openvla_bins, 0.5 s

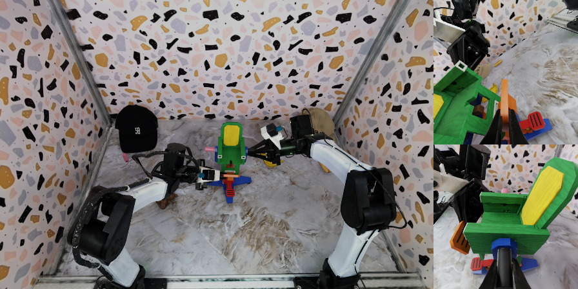R 128 26 841, -97 14 20, 2 -76 65, 13. L 20 107 815, 96 7 26, -4 99 -14, 8. Camera 867, 3 -65 -76

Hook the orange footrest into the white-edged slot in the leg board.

128 128 128 128 128 128 0 128 126 130 128 128 128 0
